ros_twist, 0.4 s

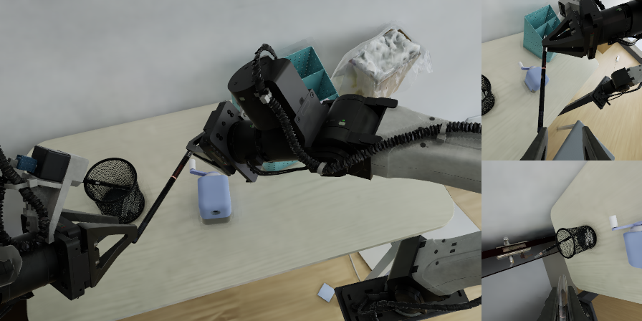R 233 -20 223, 47 65 -60, -30 -52 -80, 10. L 110 93 265, 39 -77 -50, -66 -62 43, 34. Camera -119 1 739, 52 -13 -85, -23 -97 1

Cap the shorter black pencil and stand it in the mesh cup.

right_twist: {linear: {x: 0.081, y: 0.069, z: 0.032}, angular: {x: -0.44, y: -0.55, z: 0.04}}
right_gripper: {position: 0.004}
left_twist: {linear: {x: -0.002, y: 0.004, z: 0.004}, angular: {x: -0.01, y: 0.00, z: 0.00}}
left_gripper: {position: 0.034}
